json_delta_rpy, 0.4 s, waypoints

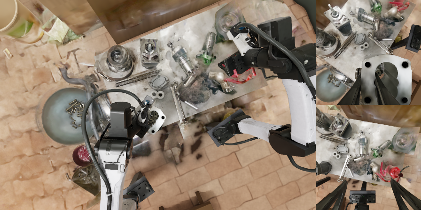R 279 -354 306, 48 0 -88, 1 -100 0, 92. L 289 28 246, 19 -52 -84, -93 -36 1, 26. Camera 216 14 894, 11 -8 -99, -56 -83 0

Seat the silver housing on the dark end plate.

{"left": {"position": {"x": -0.4, "y": -3.7, "z": -13.7}, "rotation": {"roll": 0.3, "pitch": 0.1, "yaw": 0.0}, "grip": 0.00}}
